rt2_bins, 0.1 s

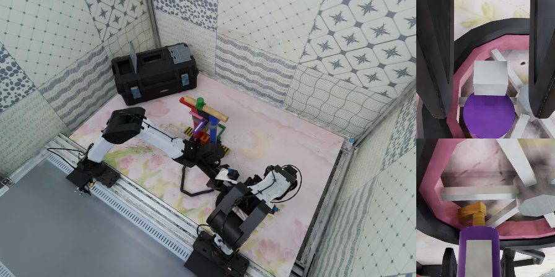R 219 -259 79, -1 58 -81, -100 1 2, 35. L 220 -221 46, -2 -83 -56, -100 0 3, 41. Camera -131 -339 964, 46 30 -84, 54 -84 0

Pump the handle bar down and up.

0 129 121 140 128 127 128 150 128 135 136 130 128 129 137
